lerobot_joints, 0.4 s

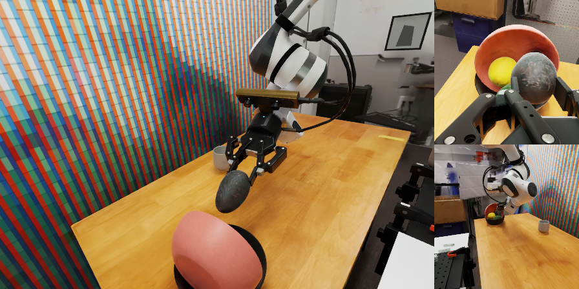R joints 13 29 12 -117 77 117 36, 450 427 169, -27 88 -40, 95 31 5, 45. Camera 188 685 424, 71 -55 -44, -64 -76 -8
{"j1.pos": 13.1, "j2.pos": 29.2, "j3.pos": 11.6, "j4.pos": -117.3, "j5.pos": 77.2, "j6.pos": 116.5, "j7.pos": 35.6, "grip.pos": 51}

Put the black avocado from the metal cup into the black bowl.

{"j1.pos": 12.1, "j2.pos": 28.3, "j3.pos": 13.4, "j4.pos": -121.1, "j5.pos": 82.6, "j6.pos": 115.3, "j7.pos": 33.6, "grip.pos": 6}
